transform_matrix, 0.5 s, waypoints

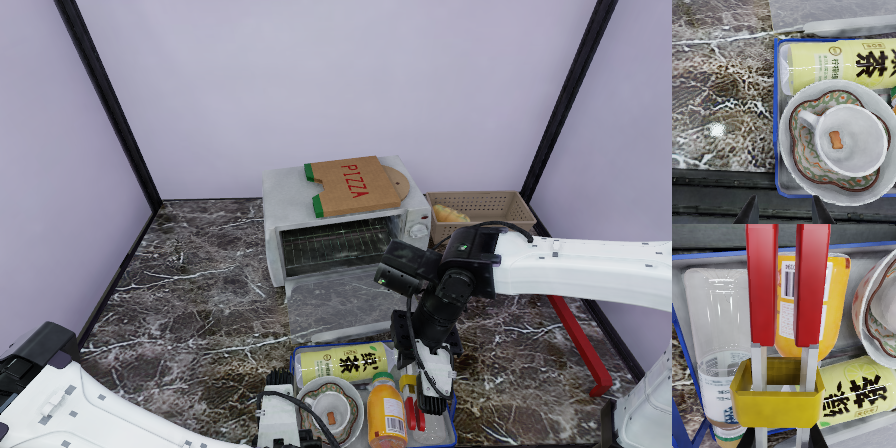R 133 -96 118, -8 20 -98, 7 98 20, 25. L 24 93 114, 68 1 -74, 6 -100 4, 31. Camera -159 22 684, 75 0 -66, -2 -100 -2
right matrix: -0.994 0.066 -0.084 0.133 0.048 0.978 0.202 -0.096 0.095 0.197 -0.976 0.118; gripper: 0.025
left matrix: 0.735 0.059 0.675 0.024 0.071 -0.997 0.011 0.093 0.674 0.040 -0.738 0.114; gripper: 0.031

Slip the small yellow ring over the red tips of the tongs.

right matrix: -0.994 0.064 -0.088 0.132 0.046 0.980 0.193 -0.097 0.099 0.188 -0.977 0.117; gripper: 0.000
left matrix: 0.712 0.054 0.700 0.028 0.043 -0.999 0.034 0.102 0.701 0.006 -0.713 0.119; gripper: 0.030
